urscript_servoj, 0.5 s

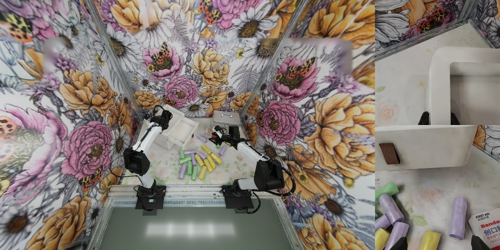R joints 6 81 51 -11 -44 -30, 354 -151 189, 47 75 -48, 84 -54 -3, 63. L joints -17 98 97 -69 -46 -71, 388 312 264, 44 61 -66, 86 -49 11, 17. Camera -128 55 901, 65 -1 -76, -1 -100 1
servoj([0.1008, 1.4182, 0.8898, -0.1910, -0.7723, -0.5162]) # right
rq_move(82) # right
servoj([-0.2967, 1.7082, 1.6850, -1.2001, -0.8009, -1.2448]) # left
rq_move(208) # left

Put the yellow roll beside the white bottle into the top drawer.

servoj([-0.3206, 1.8310, 1.3371, -0.9932, -0.7321, -1.4381]) # right
rq_move(81) # right
servoj([-0.2985, 1.7052, 1.6823, -1.2034, -0.7735, -1.2323]) # left
rq_move(247) # left
